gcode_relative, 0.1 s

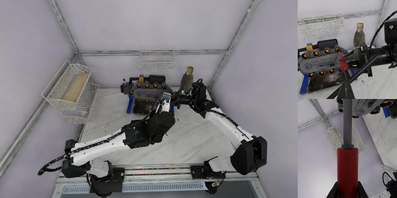R 347 -54 329, 35 91 -24, -41 -8 -91, 24. L 227 -28 416, 92 -32 -23, -34 -94 -4, 0. Camera -118 58 881, 64 -1 -77, -2 -100 0

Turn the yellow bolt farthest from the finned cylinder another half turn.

T1 G91 G1 X-10.0 Y-8.8 Z-10.2 A-0.3 B-0.5 C1.0 S0.0
T2 G91 G1 X-4.9 Y-10.1 Z-10.8 A-0.5 B-0.2 C0.2 S0.0
